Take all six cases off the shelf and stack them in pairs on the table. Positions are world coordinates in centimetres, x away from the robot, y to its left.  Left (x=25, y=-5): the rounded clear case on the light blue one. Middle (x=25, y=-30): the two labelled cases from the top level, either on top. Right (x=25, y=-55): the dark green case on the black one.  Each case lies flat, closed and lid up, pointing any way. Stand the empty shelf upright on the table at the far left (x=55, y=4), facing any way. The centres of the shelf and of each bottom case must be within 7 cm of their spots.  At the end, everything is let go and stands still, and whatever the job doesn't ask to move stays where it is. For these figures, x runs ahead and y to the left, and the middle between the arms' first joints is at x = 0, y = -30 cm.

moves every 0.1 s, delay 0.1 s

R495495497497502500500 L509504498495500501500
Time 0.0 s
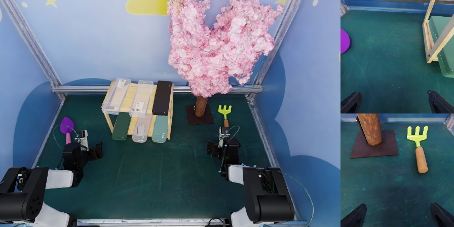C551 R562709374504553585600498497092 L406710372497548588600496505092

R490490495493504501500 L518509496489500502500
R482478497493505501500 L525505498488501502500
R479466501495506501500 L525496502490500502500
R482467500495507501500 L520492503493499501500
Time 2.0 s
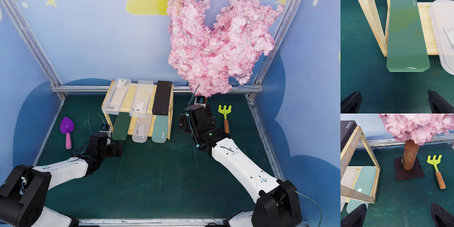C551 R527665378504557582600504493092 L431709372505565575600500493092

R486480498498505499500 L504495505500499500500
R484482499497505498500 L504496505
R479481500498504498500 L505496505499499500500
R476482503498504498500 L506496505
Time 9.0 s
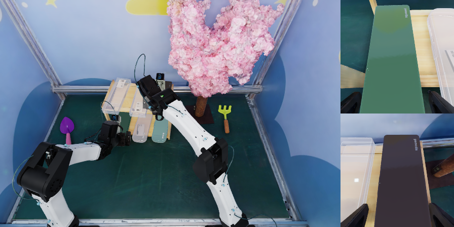C551 R491663399506568573600501491087 L438714389507566575600500491092

R500498500500500500460 L500501499499500500460
R500498500500500500460 L500501499499500500460
R500498500500500500460 L500501499499500500460
R500498500500500500460 L500501499499500500460
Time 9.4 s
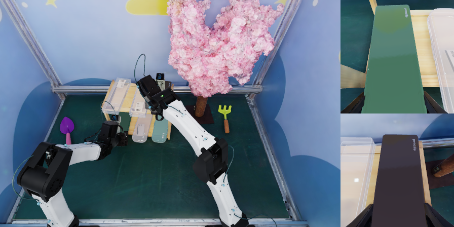C551 R491663399506568573600501491069 L438714389507566575600500491069

L500501499499500500460
R500486498 L500496490
R499474498501499501490 L500490482498500501490
R500467492 L502486469
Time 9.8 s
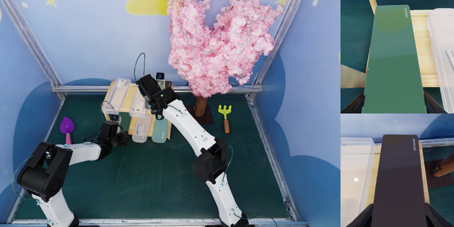C551 R490661400506568573600501491069 L438713388507566575600500491069

R503468483499498499490 L502483460499501500490
R507480471496500497490 L503482456
R509488464495502496490 L501481459501498500490
R510498459495506496490 L498474463501495500490
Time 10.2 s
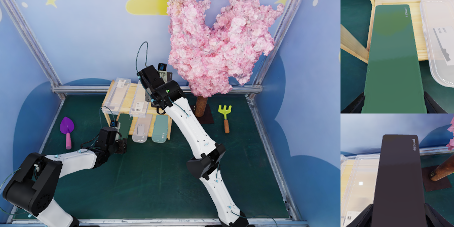C551 R492649397503566575600504492069 L439712375508570571599501488069

R511496455497508498490 L496468465501493501490
R512486463502509500490 L494470474502492500490
R515472469510512505490 L497467477503493500490
R519474472511514506490 L500467477502494500490
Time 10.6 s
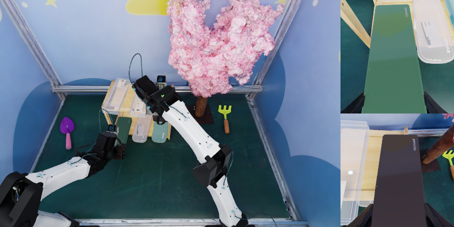C551 R494654384511574566599495489069 L440704365506570571599502489069

R517484477508512504490 L501472483502495501490
R519487477508512504490 L511469488505498499490
R523491476509513504490 L519467492508500497490
R530498471507514503490 L529469490508503496490
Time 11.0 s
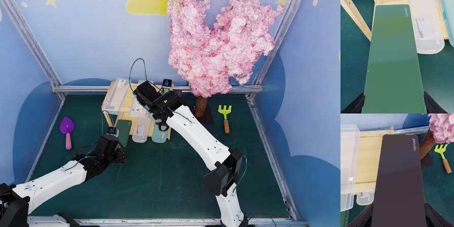C551 R500654376517573567598497479069 L442700358505572569599503489069

R533497471508515503490 L534470489509505495490
R532500475509515504490 L533474491509505495490
R532506477509514503490 L529478492508504495490
R529512478509514503490 L525480495508503495490
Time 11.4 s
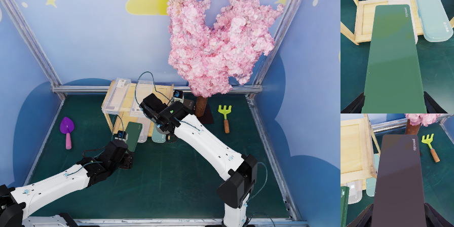C551 R509659367525573564594496467069 L453698352513571569598503479069

R527514479509513502490 L522482497508502495490
R524516481509512502490 L519485500508501495490
R523519481509512502490 L517487502507501495490
R522520482508511502490 L514489503507500495490
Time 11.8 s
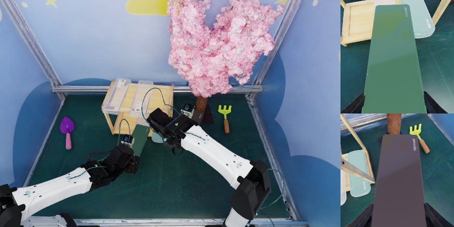C551 R518668360532572561590496457069 L460697349518570569596502472069

R521522482508511502490 L512491503506500496490
R520522483508511502490 L511491502506499496490
R520523483509510502490 L510493502506499496490
R521523483508510501490 L509493502506499496490
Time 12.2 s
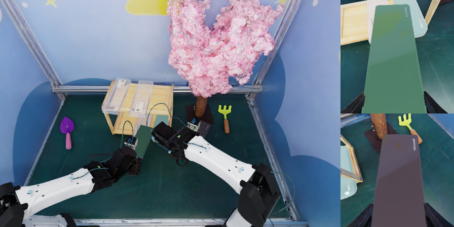C551 R524679354537572558586497449069 L463698348521570568595502469069

R521524483508510501490 L509493503506499496490
R521523484508509500490 L508493502505499496490
R521525483508509500490 L508494502505499497490
R522525483508509500490 L506493502505498497490
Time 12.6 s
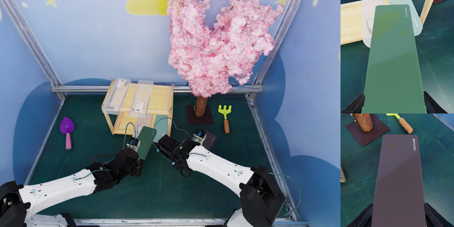C551 R530690347541572555581498442069 L465699347523569568594502467069

R522524484508508500490 L504493503505498497490
R521523485508508500490 L502492504505497496490
R520522485508507499490 L501491505505497496490
R517519488508506499490 L501491505505497496490
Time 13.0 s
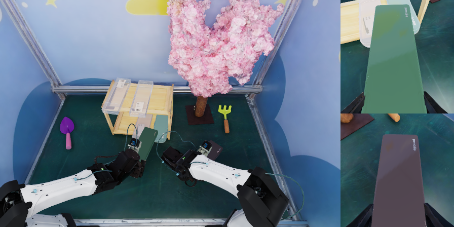C551 R536701341545572552577498436069 L466699346523570568594502466069

R515516489507505499490 L501490505505497496490
R513512493507504499490 L501491505505497497490
R511511494506503498490 L501491503504498498490
R510509495506502497490 L501493502502499498490
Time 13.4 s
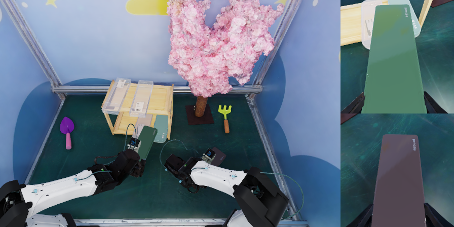C551 R539709338547572551573500432069 L466698347523567570595501468069

R510509495505502497490 L500496501
R510508495504502496490 L500496500
R510507496504501495490 L500497500
R509504496503501495490
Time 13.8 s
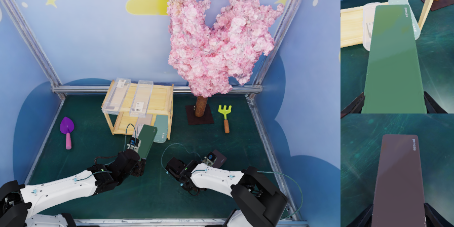C551 R540712337547572551572503431069 L466697348524566571595500468069

R509504496503500495490
R509504496503500495490
R509506496503500494490
R509507496503500494490
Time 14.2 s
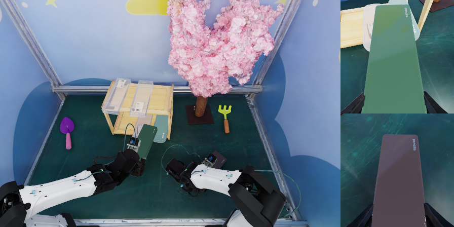C551 R540714337547572551571503430069 L466697348524566572595500468069

R509504496503500494490
R508502496502500496490
R508501495501500496490
R508501495501500496490
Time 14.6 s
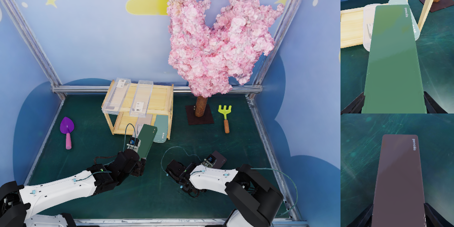C551 R540715337548571552572503430069 L466697348524566572595500468069

R508501494501500496490
R508501494501500496490
R507500495500500496490
R505499497
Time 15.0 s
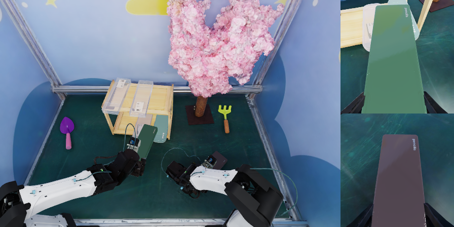C551 R541716337549570553572503430069 L467697347524566571595500468069

R504499498
R503499498
R503499498
R502498499
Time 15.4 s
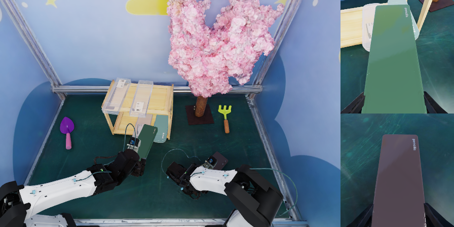C551 R542716336549569553571502430069 L467697347524566571595500468069

R502498500
hold
hold
hold
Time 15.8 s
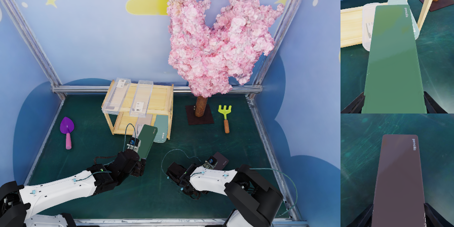C551 R542716336550569552572501430069 L467697347524566571595500468069

hold
hold
R499499501501500501524
R499499501501500501524
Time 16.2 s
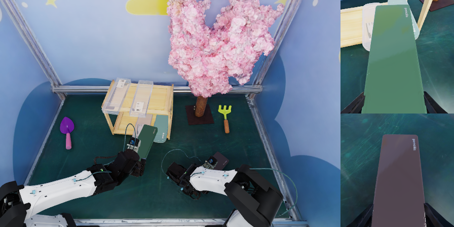C551 R543716336551568553572501430069 L467697347524566571595500468069

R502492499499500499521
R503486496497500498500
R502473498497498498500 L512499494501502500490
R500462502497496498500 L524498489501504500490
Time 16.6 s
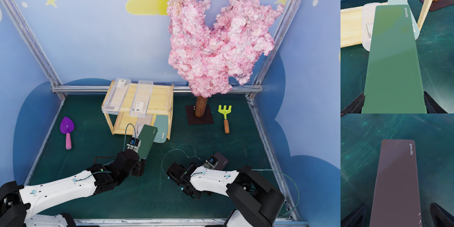C551 R544713335552567552572499430091 L467697347524566571595500468069

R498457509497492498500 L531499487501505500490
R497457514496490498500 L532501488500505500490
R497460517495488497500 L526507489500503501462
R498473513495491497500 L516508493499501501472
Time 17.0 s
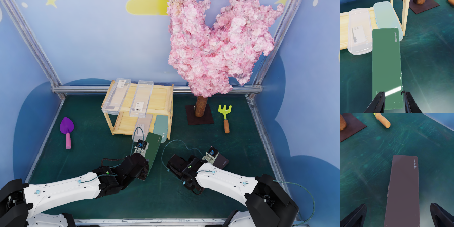C551 R542700339548567557576500435091 L476695343530565570592499461019

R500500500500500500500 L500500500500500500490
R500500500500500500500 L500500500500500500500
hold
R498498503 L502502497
